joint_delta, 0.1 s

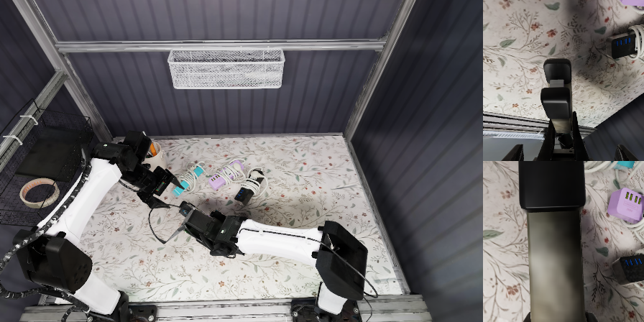R joints 66 96 70 -33 28 1, 237 36 142, 60 21 -77, 71 -60 38, 32. L joints -13 94 92 -79 31 -60, 293 148 228, 1 -53 -85, 70 -60 38, 65. Camera -114 -52 904, 62 -1 -78, -3 -100 0

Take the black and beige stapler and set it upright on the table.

R501492500507502499468 L499504499489504498501
